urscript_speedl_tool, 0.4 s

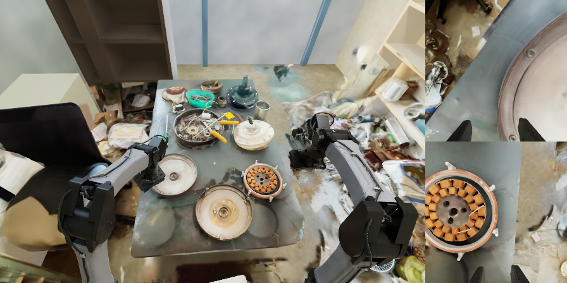R 326 655 449, -6 95 30, 99 2 14, 25. L -241 766 420, -20 98 9, 74 9 67, 44. Camera 825, 1 76 65, 100 -2 0

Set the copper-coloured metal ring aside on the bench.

speedl(in_tool([0.015, -0.007, 0.140, 0.02, -0.09, -0.08]), a=5) # right
rq_move(189) # right
speedl(in_tool([0.008, -0.098, -0.112, 0.00, 0.02, -0.16]), a=5) # left
rq_move(131) # left
